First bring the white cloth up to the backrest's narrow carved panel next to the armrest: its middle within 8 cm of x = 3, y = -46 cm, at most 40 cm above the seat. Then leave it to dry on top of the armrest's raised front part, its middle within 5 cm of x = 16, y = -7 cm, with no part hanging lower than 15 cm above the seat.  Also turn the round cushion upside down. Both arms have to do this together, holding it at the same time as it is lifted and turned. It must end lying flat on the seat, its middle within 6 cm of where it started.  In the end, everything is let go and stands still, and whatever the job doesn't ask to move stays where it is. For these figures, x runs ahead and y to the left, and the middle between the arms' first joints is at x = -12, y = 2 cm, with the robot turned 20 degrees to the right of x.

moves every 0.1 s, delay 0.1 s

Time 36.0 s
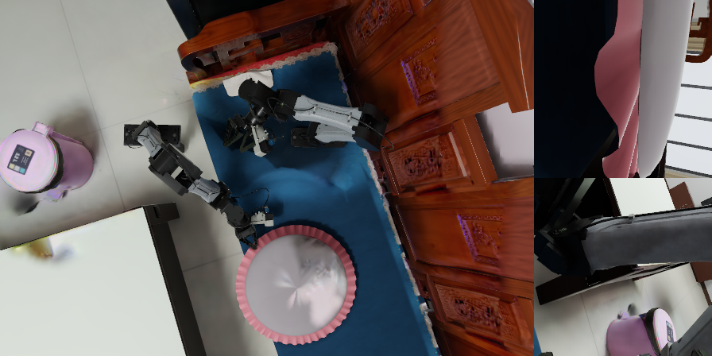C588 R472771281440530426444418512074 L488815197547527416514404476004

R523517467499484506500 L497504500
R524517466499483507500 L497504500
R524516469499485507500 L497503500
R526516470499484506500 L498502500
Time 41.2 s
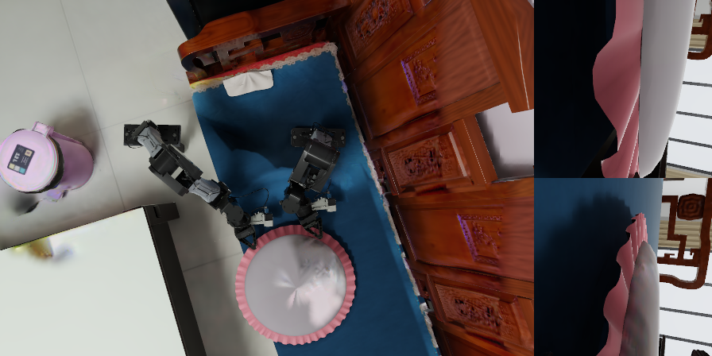C588 R544815211550527418513404476074 L487816197546528415514404476004

R499498499
R499498500
R499498500
R499498500
R500498500
R500498500
R500498500
R500498500
R500498500
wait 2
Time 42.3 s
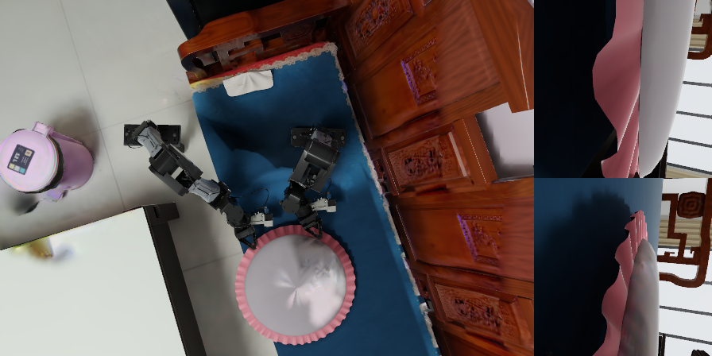C588 R544815210549527417513404476074 L487816197545528415514404476004

hold
hold
R501500500499500500460
R501500500500500500460
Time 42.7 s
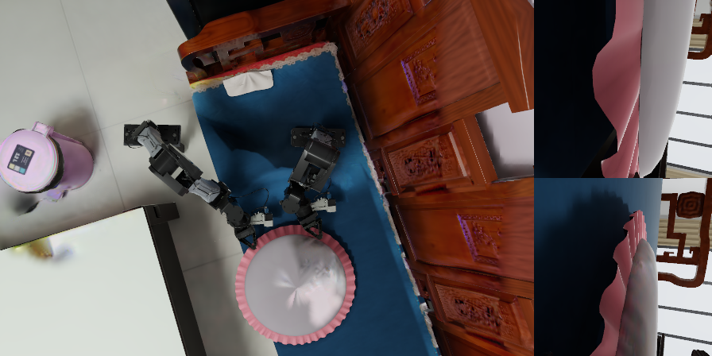C588 R543814210549527417513404477064 L487816197545528415514404476004

R501502501501500499460
R501502501501500499465
R501500501499499500475 L501500500499499503497
R502500501499498501492 L501502501499498504497
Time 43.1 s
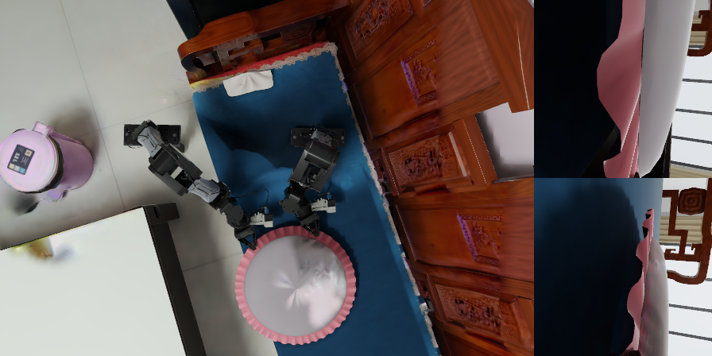C588 R543815210548527417511404475007 L487815197546527415510404475004

R502501502499498502495 L501505501500498503497
R502501501499498502495 L501507502500499503497
R502501501499499502495 L501507502
R501501501 L501508502
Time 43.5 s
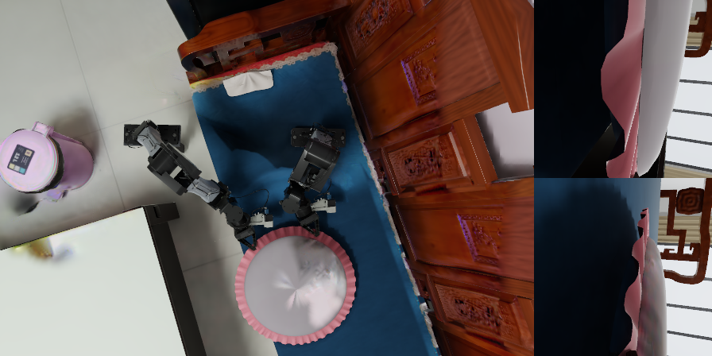C588 R543814210548527417511404475005 L487814197546526415511403476004

R501501501 L501508502
R500494498499499499496 L500504499501499500498
R499486494499500496496 L499500496500500497498
R497473487498501492496 L497494492500501493498
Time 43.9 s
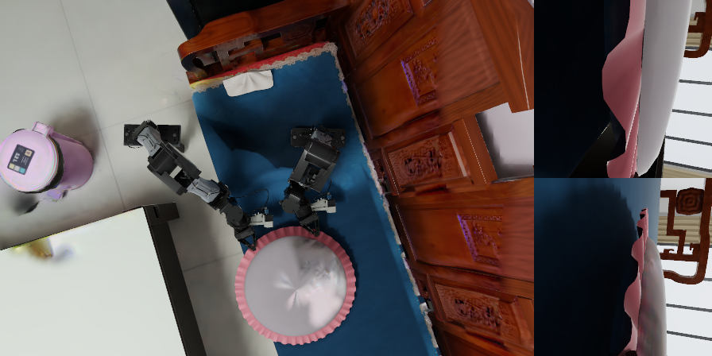C588 R543814210548527417511404475005 L487813197546526415512403477003

R496460481498502488496 L495487488500502488498
R495455479498503486496 L495485487500502487498
R493449478497503484497 L494483486501503485498
R492445477497504483500 L495480486501504483499
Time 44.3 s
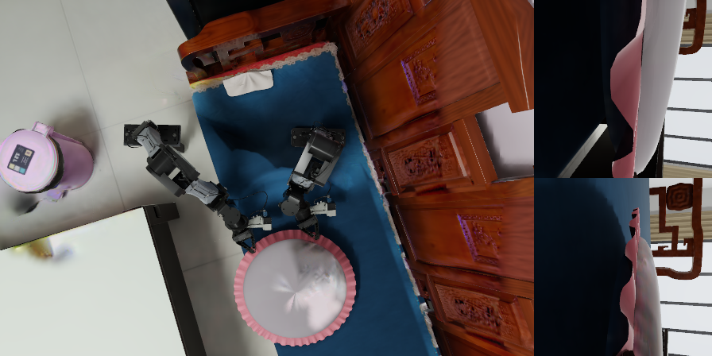C588 R542809208549524416504403475003 L486811195547523414506403477003

R491440476497504482500 L495476486500504482499
R493448481497503486500 L496479488499503485499
R492446482497502485500 L497477489499503484499
R491442483498502483500 L498474489499503483499
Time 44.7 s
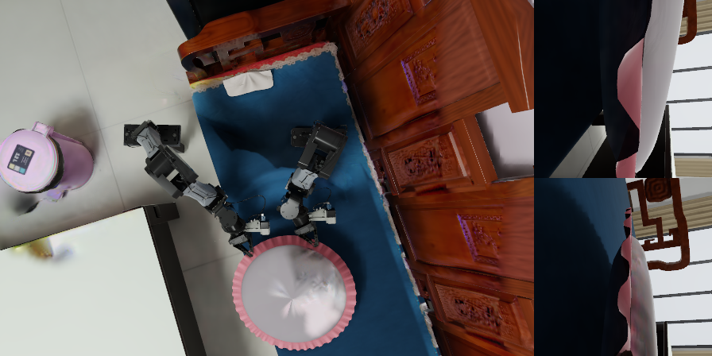C588 R540798202549517414489404474001 L484809192546519413491404474002

R489434482498503481500 L497471488499503481499
R492443486497502484500 L500472490498502484499
R492441488497501483500 L501470491498502483499
R490437489498500481500 L501468491498502482499
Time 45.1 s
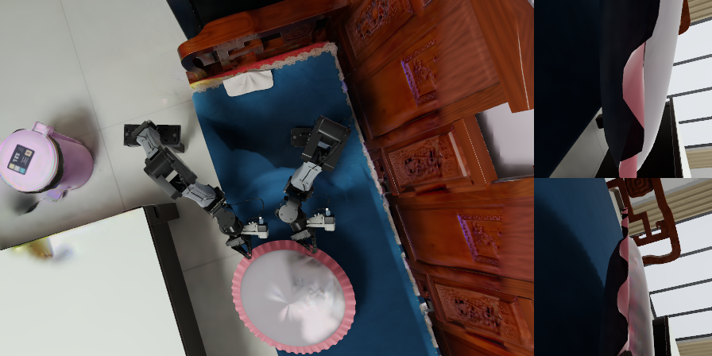C588 R537789199548513413476407473000 L483807190546516413479407472002

R489428489499500479500 L502465491499502479499
R489424492499499478500 L504462492499501478499
R488421494499499477500 L506460493499501477499
R488423496498499478500 L506459494498501477499
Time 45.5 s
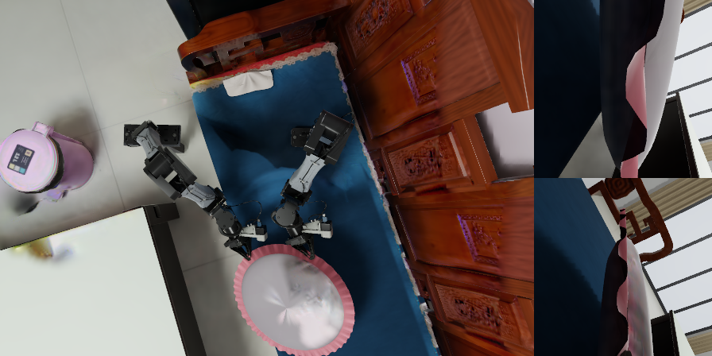C588 R534778195547509412460413470000 L483805189546513412464413468002

R487422497499499478500 L507458496499501477499
R486421499500499477500 L509457498499501476499
R487425500499499479500 L510458499499501477499
R487424502500499478500 L513457502500501476499
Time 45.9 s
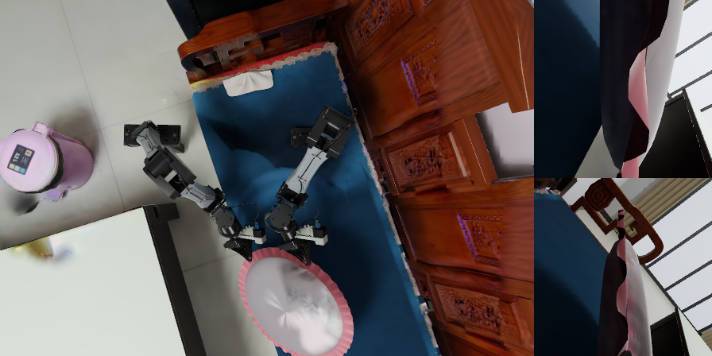C588 R529765193548503412445424467000 L484801189547509412449422464002

R486423504502499476500 L514457504502501475499
R488429505501499480500 L511459503501502477499
R487429507503499478500 L515458507502502475499
R485429507505499475500 L518460511504501473499
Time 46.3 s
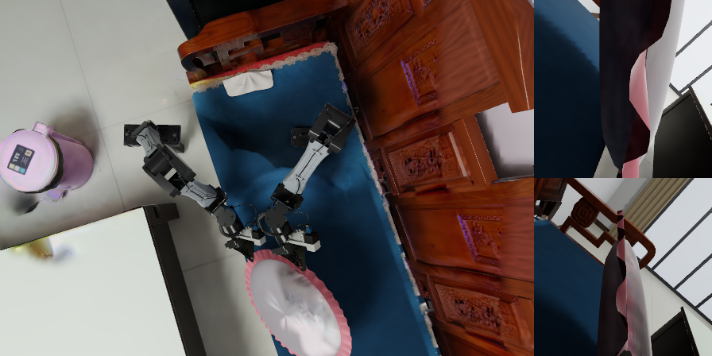C588 R524753192548499412432436464000 L486797190547505412436434461002

R489438508503498479500 L516464509503501477499
R489441510505498478500 L521466513504499475499
R486441508507498476500 L522466516506499473499
R481440507509499472500 L525467521509499470499
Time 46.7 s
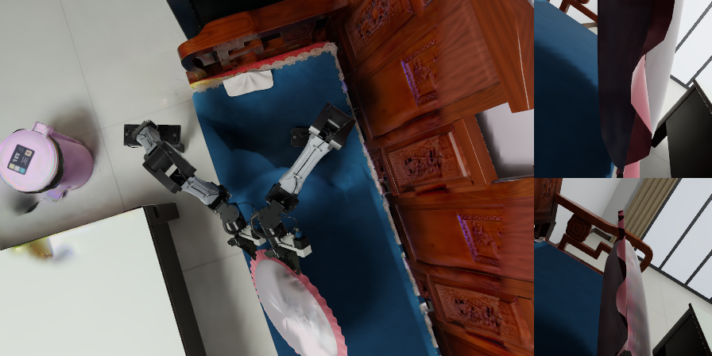C588 R520743192548496412423451460000 L489792193546502411425448460002

R478442506510500471500 L525468522510500469500
R474448503511501471500 L522469522510501469500
R470453501511502472500 L518471521511502469500
R468460500511503472500 L516473521511502469500
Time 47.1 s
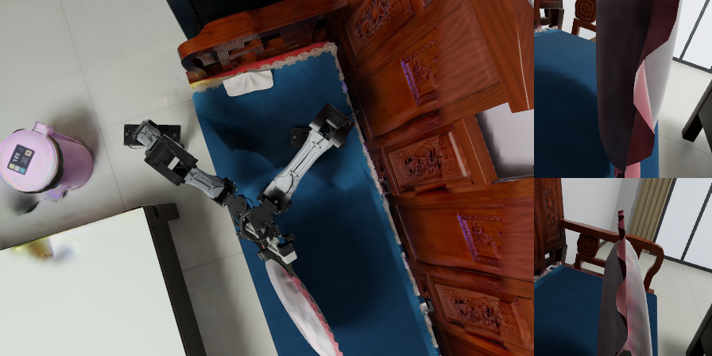C588 R514734193550496413415477453000 L497789200547502412415473454001

R467464500512503472500 L517474521511502469500
R467471499513503472500 L517476522512502469500
R466475499513504472500 L517477522512502469500
R465481499513504472500 L516478522512502469500
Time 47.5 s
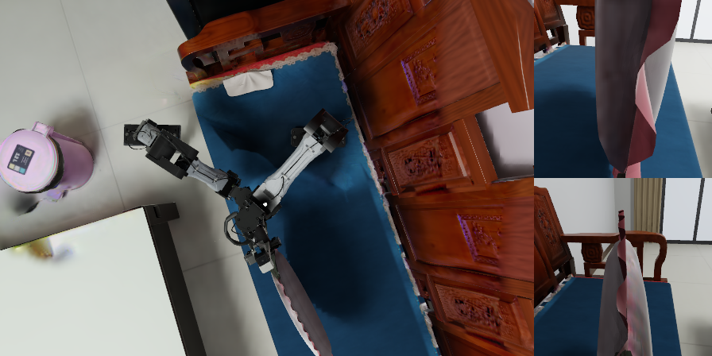C588 R506732191548497412412501452000 L500788205546504411411497454001

R464485499514504472500 L515479523513501469500
R464492499514504471500 L515481523513501468500
R465497499515504471500 L515482523513501468500
R466504499516504471500 L515485523513501468500
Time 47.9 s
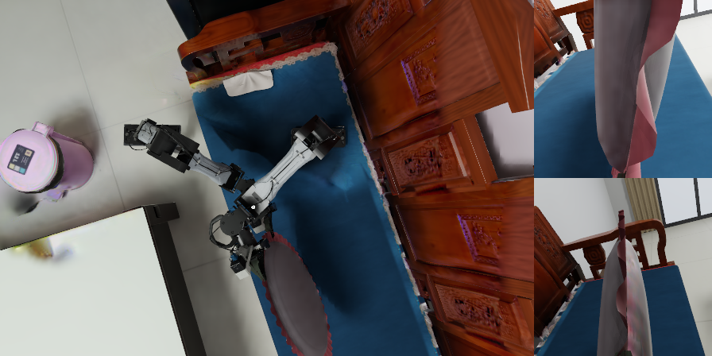C588 R496736189545499411415530457000 L504789212544507410413526459001

R466509499516504471500 L514486523514501467500
R475499501511504477500 L512483517509500474500
R476503501511504477500 L511484516509500474500
R476509501512503476500 L511487516510500473500
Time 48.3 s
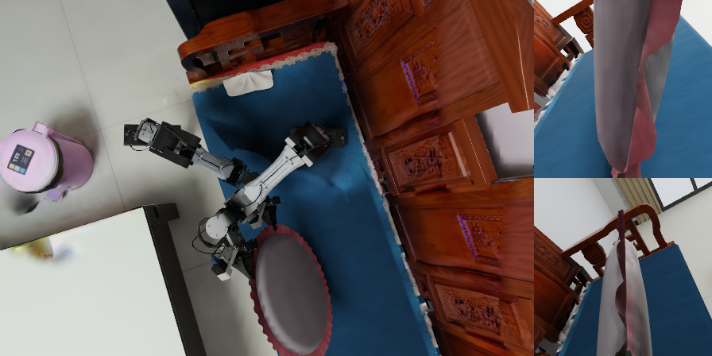C588 R488744189543503410422550464000 L506791217543510410418547466001

R477508500512503478500 L510487515509500474500
R477515501513503477500 L509490516509500473500
R477518501513504477500 L509491515510501473500
R477519501513504477500 L508492514509501474500
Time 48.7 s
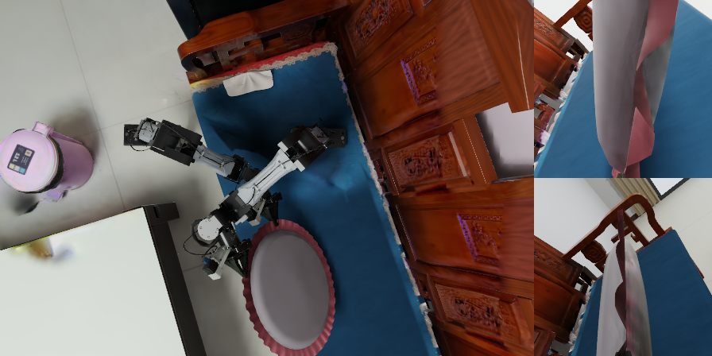C588 R483752188543506410429564470000 L507793221544513411425561472001

R478524501513504476500 L508494513510502473500
R478528501514504476500 L507496512510502473500
R479530502514505475500 L507496513510502472500
R480533503514504476500 L507497513510502472500
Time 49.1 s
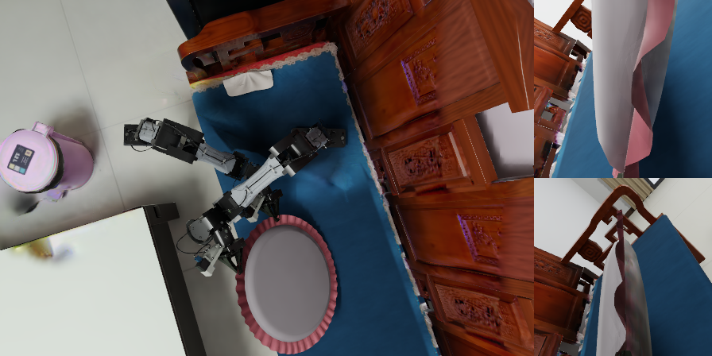C588 R478763189542509410438576479000 L508797224544515411435573480001

R481535503514505476500 L506499512510503473500
R483539503514504476500 L506501512510503473500
R486527502511504480500 L505497508508503477500
R488528503511504480500 L504499508508503478500
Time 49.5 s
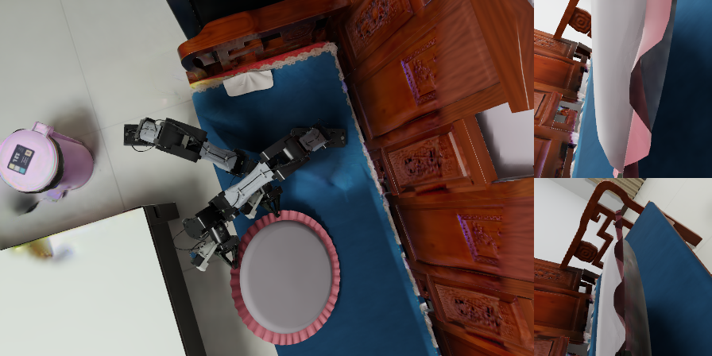C588 R473775190541512410449585488000 L508801228545517412446584489001

R489532505512504480500 L503501508508504478500
R488536506513504479500 L503503509508504477500
R488541507513504479500 L502507510509505477500
R488541507512504480500 L501509509509505478500
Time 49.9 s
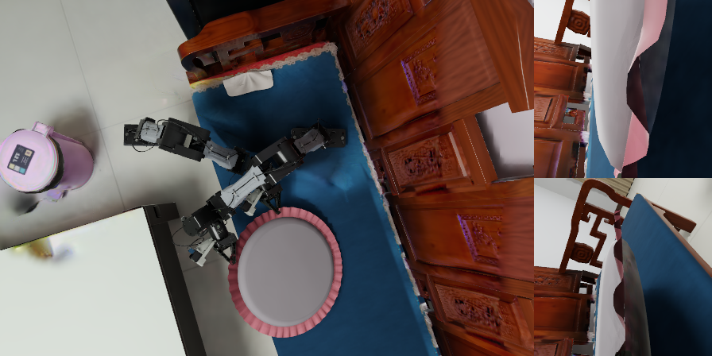C588 R471785191541515410459591496000 L509804230545518413457590496001

R491529505509504483500 L499505506507505482500
R492527505509504484500 L499506505507505484500
R493529506509504483500 L499508506507505484500
R494534508510504483500 L498511507507505484500
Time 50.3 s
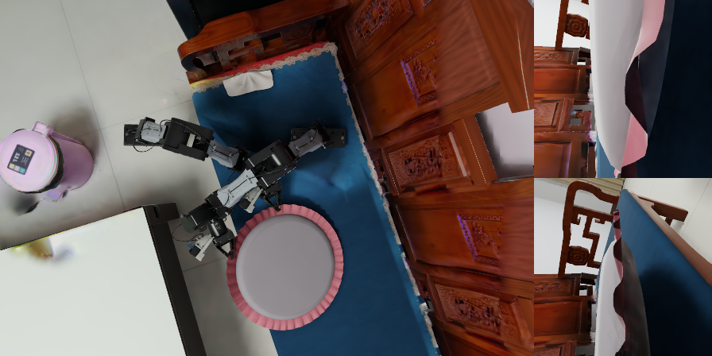C588 R469795193540517410468595503000 L509807232545519413466594503001

R494537509510503482500 L498514508508505484500
R496533508509503484500 L498515508507505486500
R497530507508503486500 L498516507507504488500
R498527506507502487500 L497517507506504490500
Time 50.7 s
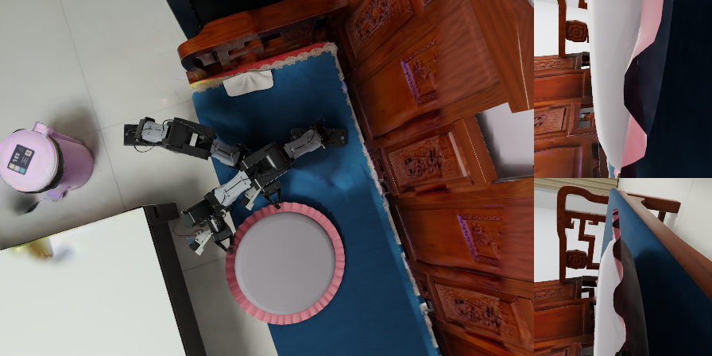C588 R467803196540518410476597509000 L510810234545518413476597508001

R499528506508502487500 L497517507506504491500
R499523504507502489500 L497515505505504492500
R499521504506503490500 L497515505505503493500
R498521504507503490500 L496516505504503494500
